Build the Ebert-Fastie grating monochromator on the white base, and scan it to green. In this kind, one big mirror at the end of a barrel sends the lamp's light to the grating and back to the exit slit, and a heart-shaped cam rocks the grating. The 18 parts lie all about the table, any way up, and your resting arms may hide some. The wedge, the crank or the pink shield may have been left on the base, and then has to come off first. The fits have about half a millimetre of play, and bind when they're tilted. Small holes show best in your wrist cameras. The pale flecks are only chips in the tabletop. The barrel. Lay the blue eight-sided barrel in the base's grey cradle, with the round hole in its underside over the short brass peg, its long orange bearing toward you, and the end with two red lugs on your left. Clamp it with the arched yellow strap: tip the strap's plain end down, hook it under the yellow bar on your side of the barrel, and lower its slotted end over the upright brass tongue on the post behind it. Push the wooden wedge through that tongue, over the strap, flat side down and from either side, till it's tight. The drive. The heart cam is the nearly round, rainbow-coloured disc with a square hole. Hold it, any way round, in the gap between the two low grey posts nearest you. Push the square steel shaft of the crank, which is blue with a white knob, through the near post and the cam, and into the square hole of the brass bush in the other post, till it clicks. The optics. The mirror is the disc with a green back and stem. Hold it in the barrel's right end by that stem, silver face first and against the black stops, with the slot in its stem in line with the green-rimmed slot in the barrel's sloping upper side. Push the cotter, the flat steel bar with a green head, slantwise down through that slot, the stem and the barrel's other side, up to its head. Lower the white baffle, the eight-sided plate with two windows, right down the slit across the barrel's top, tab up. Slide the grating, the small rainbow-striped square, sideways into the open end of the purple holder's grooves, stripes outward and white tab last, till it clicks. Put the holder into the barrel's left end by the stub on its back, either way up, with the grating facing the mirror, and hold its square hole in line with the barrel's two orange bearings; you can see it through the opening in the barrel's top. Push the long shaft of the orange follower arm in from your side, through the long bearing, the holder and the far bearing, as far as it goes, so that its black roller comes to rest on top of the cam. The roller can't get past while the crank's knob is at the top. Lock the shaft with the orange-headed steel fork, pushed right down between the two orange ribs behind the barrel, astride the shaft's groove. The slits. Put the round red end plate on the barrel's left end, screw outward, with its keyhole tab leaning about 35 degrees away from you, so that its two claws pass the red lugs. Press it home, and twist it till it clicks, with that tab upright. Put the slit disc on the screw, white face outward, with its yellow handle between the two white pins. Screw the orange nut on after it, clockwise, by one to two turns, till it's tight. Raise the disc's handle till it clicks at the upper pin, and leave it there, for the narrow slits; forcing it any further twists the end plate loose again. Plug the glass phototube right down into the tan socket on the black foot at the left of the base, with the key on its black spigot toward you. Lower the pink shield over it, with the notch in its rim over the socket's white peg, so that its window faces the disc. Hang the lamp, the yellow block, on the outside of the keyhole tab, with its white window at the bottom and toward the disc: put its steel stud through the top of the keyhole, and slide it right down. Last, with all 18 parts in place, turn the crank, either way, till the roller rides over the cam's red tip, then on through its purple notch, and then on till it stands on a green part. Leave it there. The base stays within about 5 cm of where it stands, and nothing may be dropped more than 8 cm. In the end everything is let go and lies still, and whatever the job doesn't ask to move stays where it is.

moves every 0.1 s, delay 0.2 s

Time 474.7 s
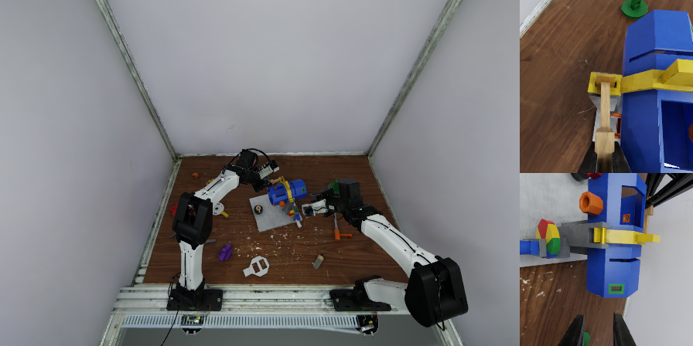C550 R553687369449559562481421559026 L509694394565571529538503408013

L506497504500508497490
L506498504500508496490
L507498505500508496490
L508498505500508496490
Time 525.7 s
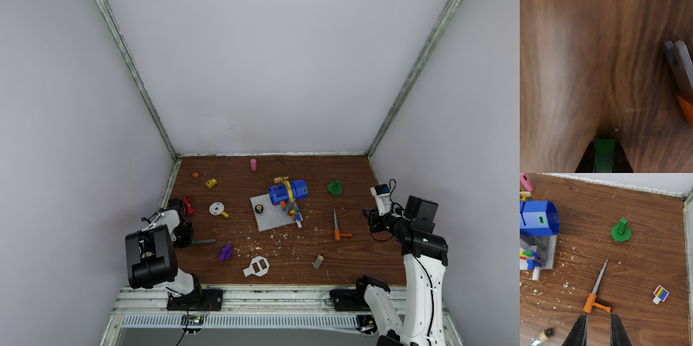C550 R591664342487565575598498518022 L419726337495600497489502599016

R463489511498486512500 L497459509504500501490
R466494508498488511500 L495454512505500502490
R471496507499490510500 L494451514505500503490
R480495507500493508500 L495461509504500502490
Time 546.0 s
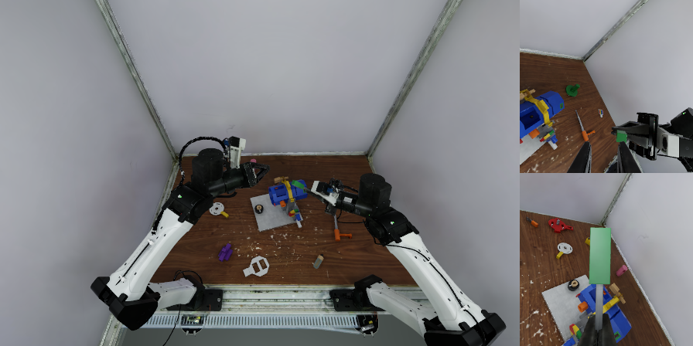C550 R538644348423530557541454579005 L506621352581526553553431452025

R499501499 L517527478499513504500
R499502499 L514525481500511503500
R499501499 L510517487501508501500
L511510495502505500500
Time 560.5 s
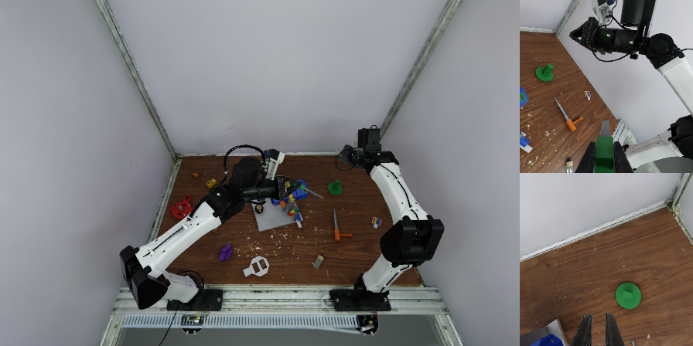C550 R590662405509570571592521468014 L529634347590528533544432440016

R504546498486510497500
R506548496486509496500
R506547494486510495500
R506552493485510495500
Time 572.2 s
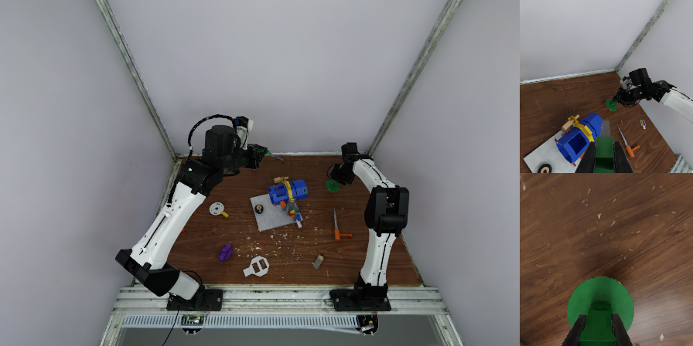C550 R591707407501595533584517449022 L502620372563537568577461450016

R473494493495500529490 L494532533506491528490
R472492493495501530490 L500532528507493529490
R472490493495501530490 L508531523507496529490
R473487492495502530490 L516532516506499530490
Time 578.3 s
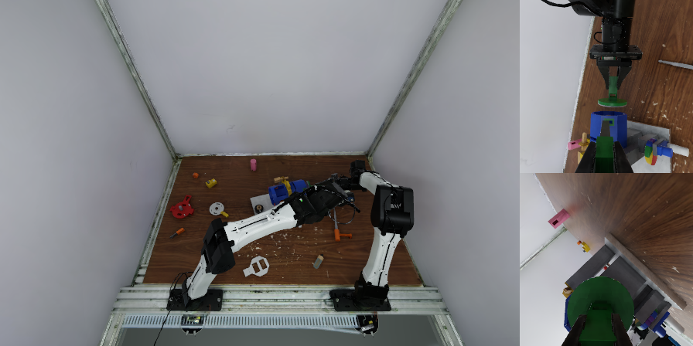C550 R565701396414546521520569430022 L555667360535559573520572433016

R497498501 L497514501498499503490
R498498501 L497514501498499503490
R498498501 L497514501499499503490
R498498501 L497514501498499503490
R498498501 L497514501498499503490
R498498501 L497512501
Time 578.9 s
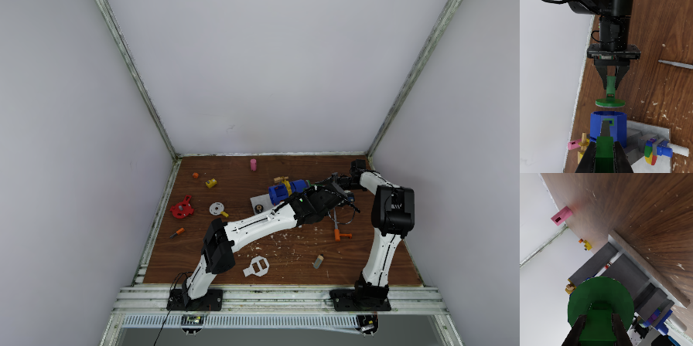C550 R564700395413545521520570431022 L555667360535559573519572433016

R498498501 L497512501
R498498501 L497512501
R498498501 L497512501
R499498501 L497512501
R500498501 L497511501
L498510501
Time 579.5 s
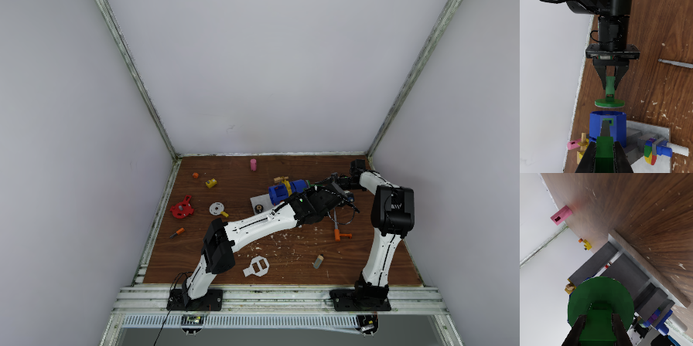C550 R564700395413545521520570431022 L555667360534559573519572433016

L499507500
L499507500
L499507500
L499507500
L499507500
L500507499
L499507499
L500507499
L500507499
L500506499
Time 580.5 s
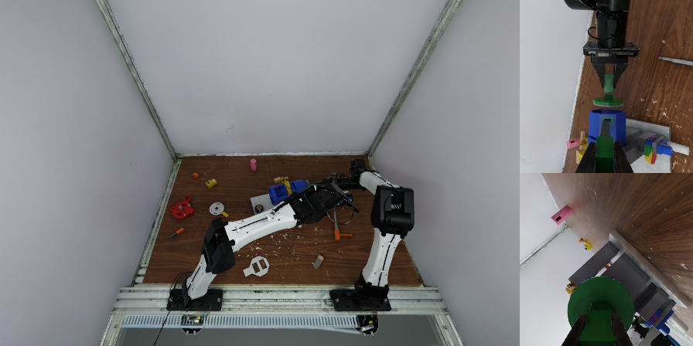C550 R564700396413545521520570431022 L555668361534560573519571433016

L500506499
L500506500
L500506499
L500505499
L500506499
L500505500
R498500500 L500506500
R496500499 L500505499
R494499498 L500505499
R492500497500499500490 L500505500
R493503496 L500505500
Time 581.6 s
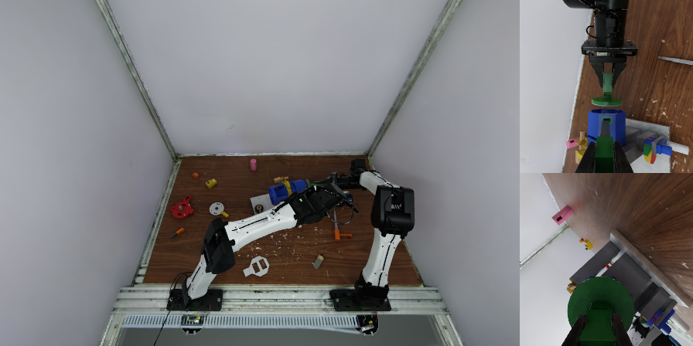C550 R564699396413545521519570431022 L555669361534560573519571432016

R494506496 L500505500
R497508497 L500505499
R497508497 L500505499
R497507497 L500505499
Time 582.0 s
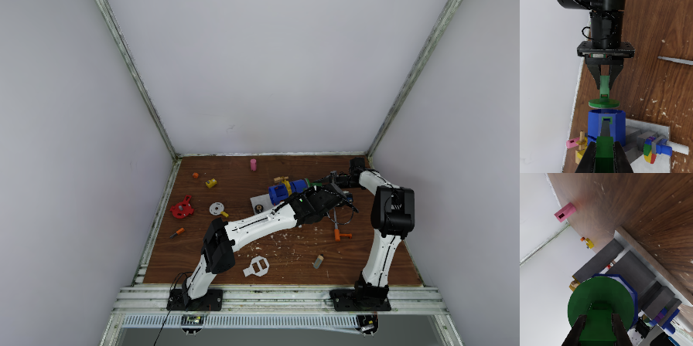C550 R563697396413545521520571432022 L555669361533560573519571432016

R497508497 L500504500
R498508497 L500504500
R497507497 L500504500
R497508497 L500504500
R497508497 L500504500
R497508497 L500504499
R498508497 L500503500
R497508496 L500503500
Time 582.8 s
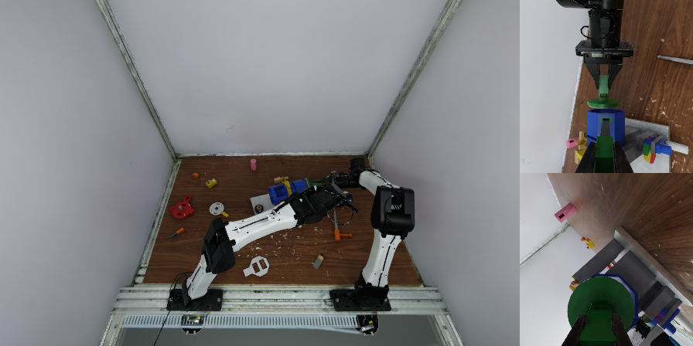C550 R563697396413545522520571432022 L555669361533560572519571432016

R498508496
R498508496
R498507497
R498507497
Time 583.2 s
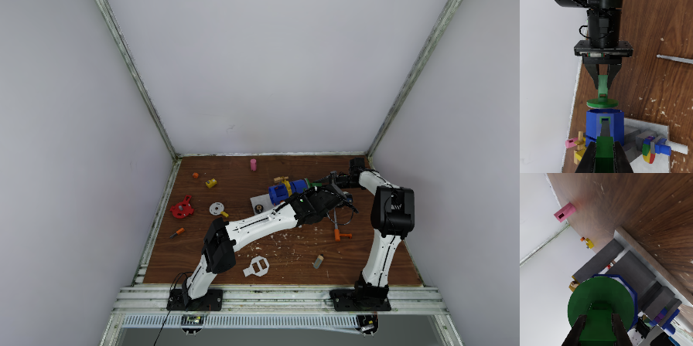C550 R562697396413545521520571432022 L555670361533561572518571432016

R498507497
R497507497
R498507497
R498506497
R499506498
R499506498
R499506498
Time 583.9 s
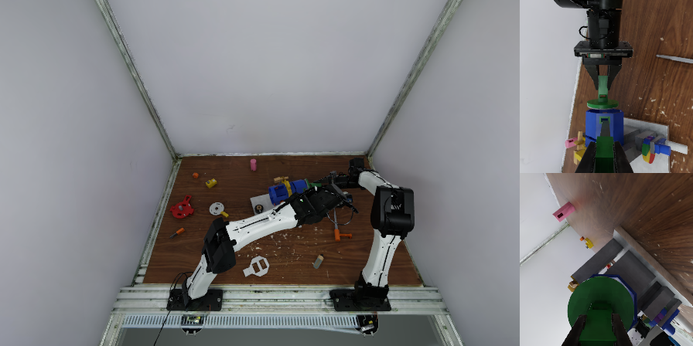C550 R562698396413545521520571432022 L555670361533561572518571432016

R499506498
R499506498
R499505498
R500504499
R500503499
R500503500
R500503500
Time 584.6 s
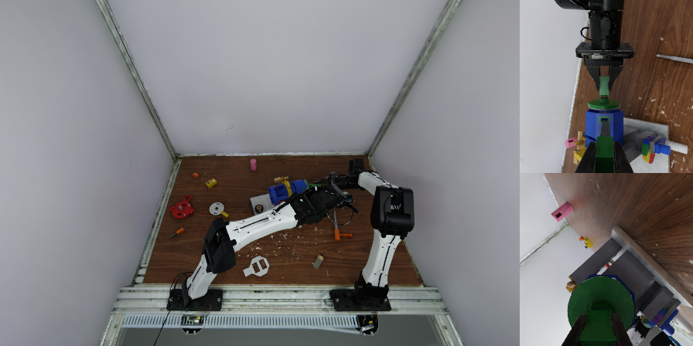C550 R562698395413545521520570432022 L555670361533561572518571432016

R500502500
R500502500
R500502500
R500502500
R500502500
R501502500
R501502500
R499502499
R497502499
R495502498
R494501498
R495499498
R497496499
R497493497
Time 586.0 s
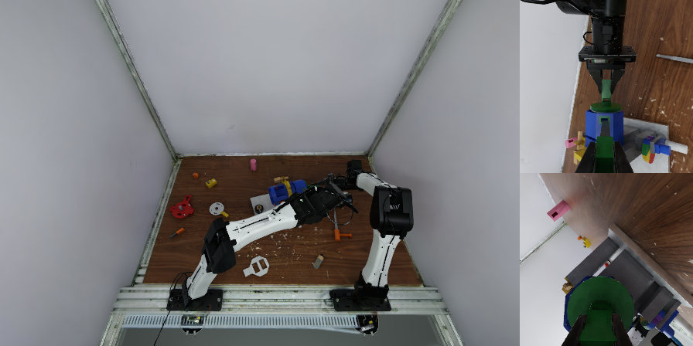C550 R560700394413545520520569431022 L555670361533561572518571432016

R497493496
R496493495
R495495495
R495497496
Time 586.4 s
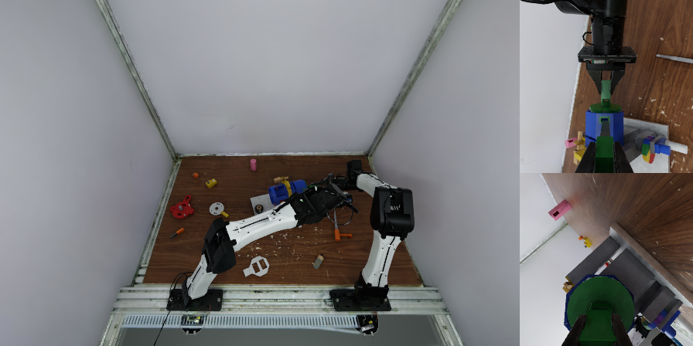C550 R559699394413544520519570431022 L555670361533561572518571432016

R494498496
R495498497
R497498497
R499498497
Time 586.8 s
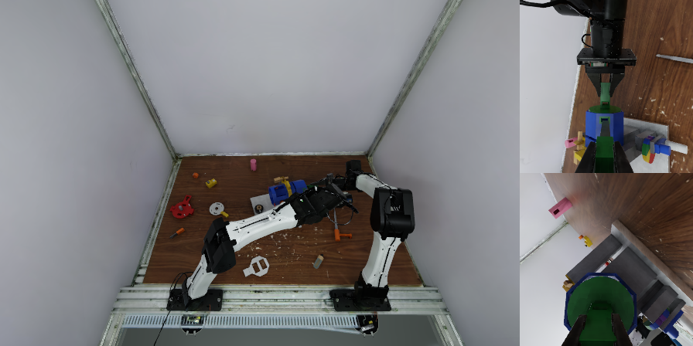C550 R558698393413544521519570432022 L555670361533561572518571432016

R500498498
R500498498
R500498498
R500498498
R500498498
R500498498
R500498498
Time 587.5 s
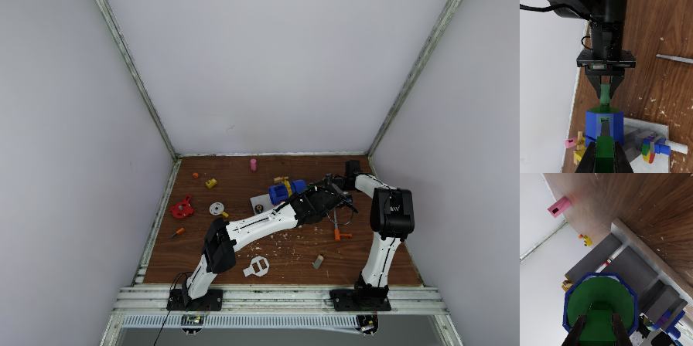C550 R557698393413544520520570431022 L555670361533561572518571432016

R500499498
R500499498
hold
hold
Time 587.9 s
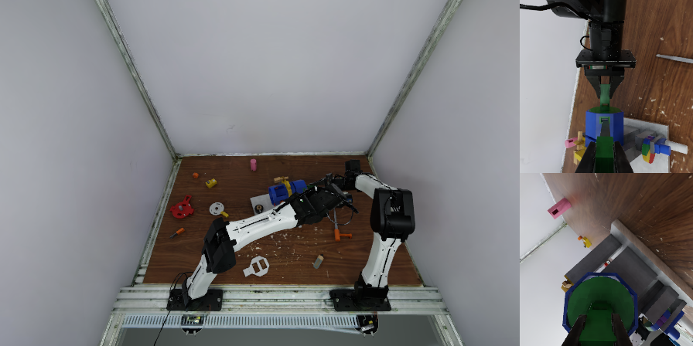C550 R557698393413545521520570432022 L555670361533561572518571432016

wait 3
R499500500499497503490
R498501501498494506490
R497502502497491509490
R496503502496489512490
R494503500497492511490
R493502499498495509490
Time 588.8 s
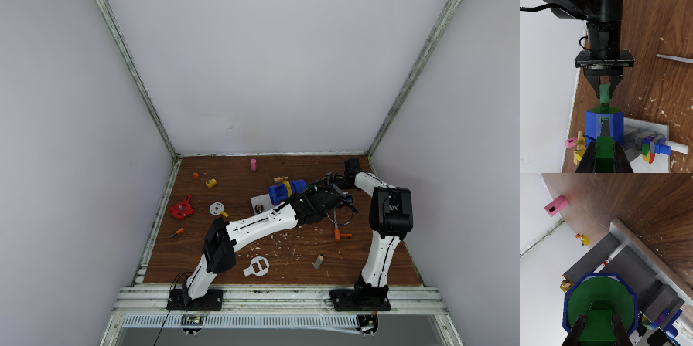C550 R557698394412545517523570432022 L555670361533561572518571432016

R492501499499497507490
R489502498499497506490
R486502497499497506490
R484502497498498506490
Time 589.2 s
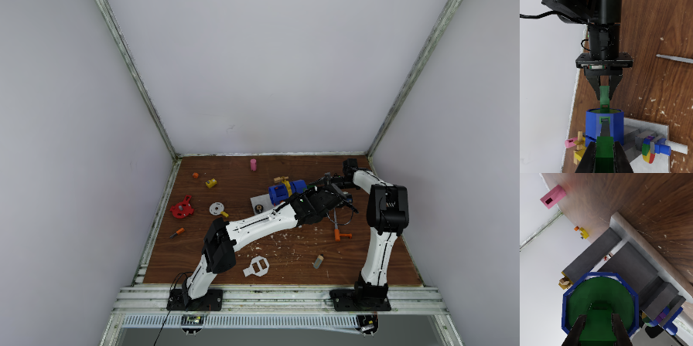C550 R556699394410542513523570432022 L555670361533561572518571432016

R487502497498499505490
R489501498498499504490
R490500498
R491500498
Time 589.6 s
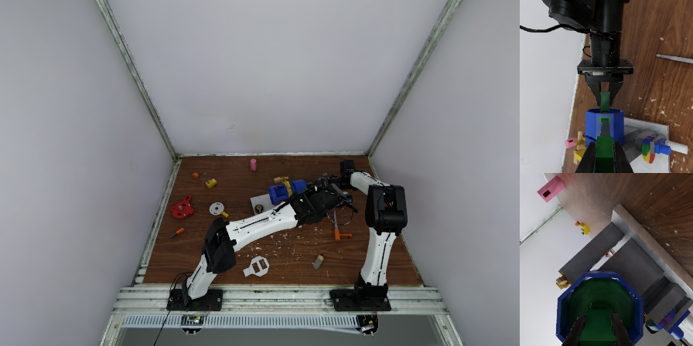C550 R553699393408539511521570432022 L555670361533561572518571432016

R493500499
R496500499
R497500500
R497500500
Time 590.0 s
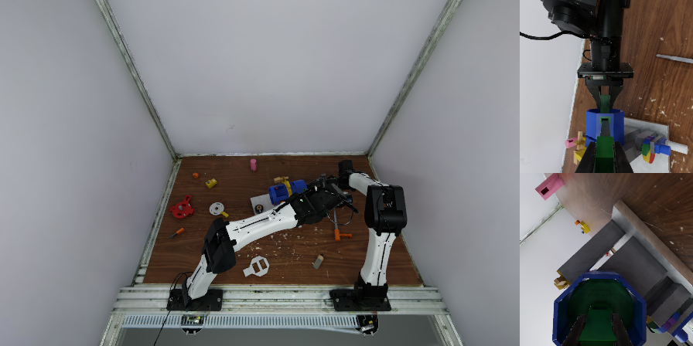C550 R551699392408538511521570432022 L555670361533561572518571432016

R497500500
R497500500
R498500500
R498500500
R498500500
R498500500
R498500500
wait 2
L499502501501499502490
L497504503501497504490
L497506505501497504490
L497505507501498502490
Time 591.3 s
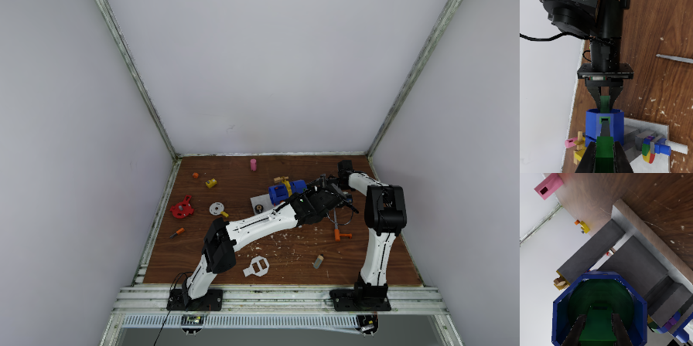C550 R550699392408538511521570432022 L555671361532561572518571432016

L497497506
L498492506
L499492503
L501491502
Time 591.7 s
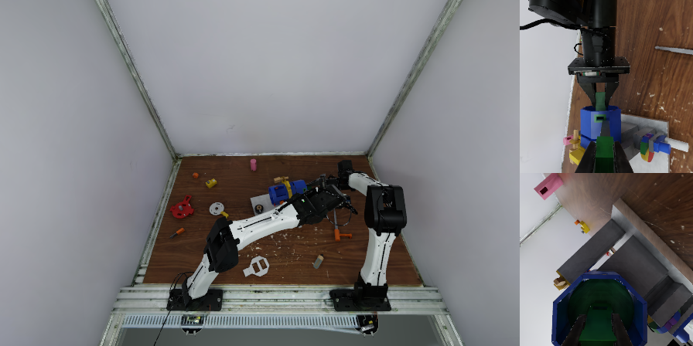C550 R550699392408538511521570431022 L554674362529563572516571431016

L501491501
L501491501
L501491501
L501491501
L501491501
L501491501
L501491501
L501491502
L501491501
L501491501
L501491501
L501491501
L501491501
L501491501
L501491501
L501491501
L500492501
L500493501
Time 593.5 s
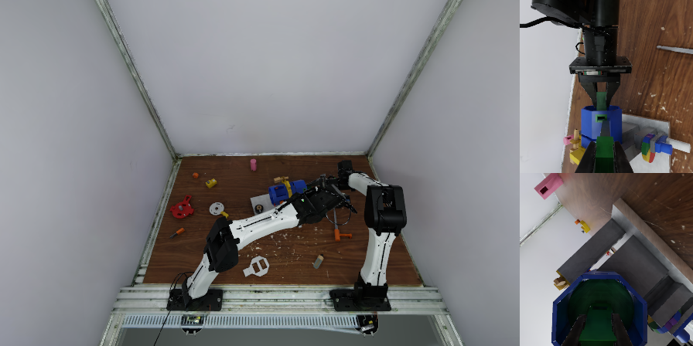C550 R550699392408537510520570431022 L554674362529563572517571432016

L500493500
L500493500
L500493500
L500494500
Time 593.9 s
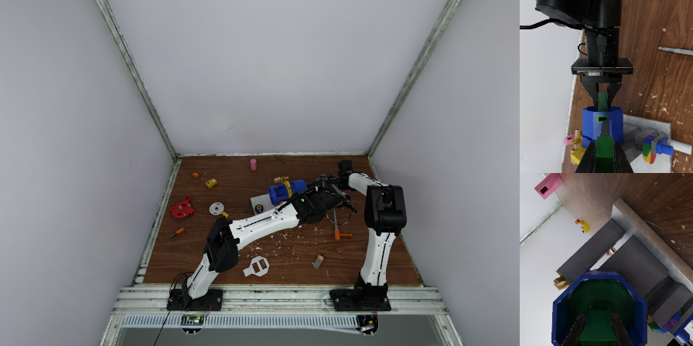C550 R550699392408537510520570431022 L554674362529562573517571432016

L500493500
L500494500
L500494500
L500493500
L500493500
L500493500
L500493500
L500494500
L500494500
L500494500
L500494500
L500494500
L500494500
L500495500
L500495500
L500495500
L500495500
L500495500
L500495500
L500495500
L500495500
L500495500
L500496500
L499496500
L499497499
L499497500
L499497500
L500498499
L499498499
L499497499
L499497500
L499498500
L500498499
L499498499
L499499501
L499501502
L499502503
L498503504
L497505505
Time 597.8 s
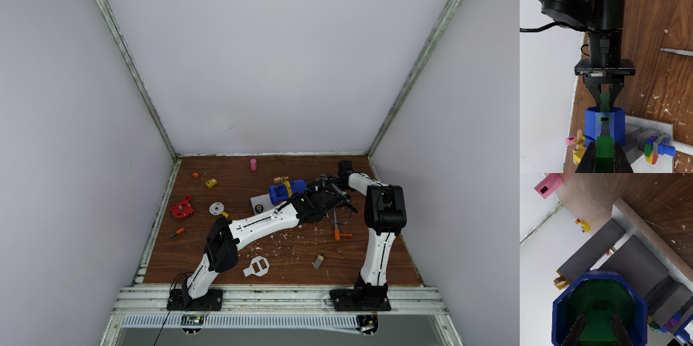C550 R550699392408537510520570431022 L554673363529561573517572433016

L497507505
L497508503
L497509501
L498509499
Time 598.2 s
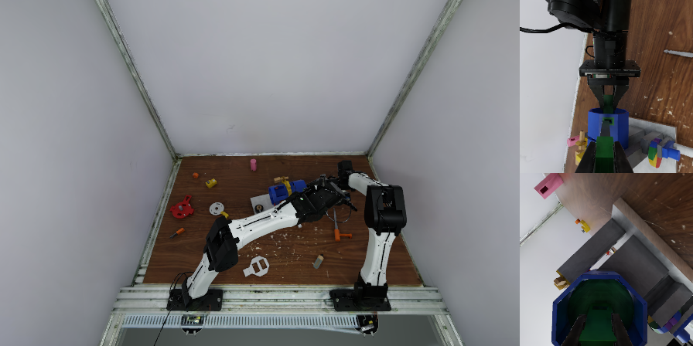C550 R550699392408537510520570431022 L554672364530560574519572434016

L498509499
L498509499
L498508499
L498509499
L497509499
L497508499
L497509499
L498509499
L498508499
L497509499
L499504500499500501490
L500500500500500500490
L502493501502500498490
L504486502504499497490
L503488501503499497490
L502493501501500498490
